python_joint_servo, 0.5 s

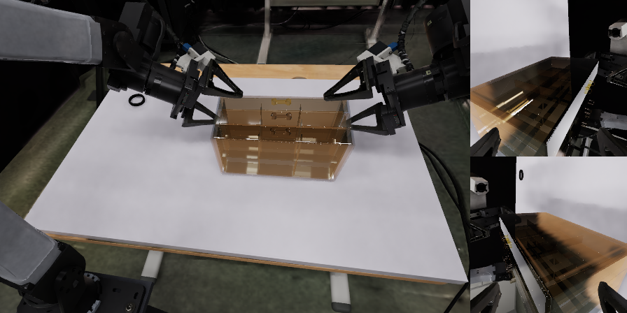R joints 13 101 67 -30 -55 20, 342 -90 153, 6 85 -52, 16 -52 -84, 93. L joints -9 97 62 -30 55 -19, 335 119 154, 12 -84 -52, -12 -53 84, 93. Camera -19 17 483, 58 16 -80, 16 -98 -8
right.servo_j([0.230, 1.764, 1.167, -0.518, -0.954, 0.343])
right.gripper.move(0.093)
left.servo_j([-0.155, 1.689, 1.082, -0.521, 0.955, -0.330])
left.gripper.move(0.093)

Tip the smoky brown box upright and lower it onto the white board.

right.servo_j([0.293, 1.556, 0.974, -0.200, -0.999, 0.321])
left.servo_j([-0.209, 1.526, 0.977, -0.328, 1.022, -0.321])
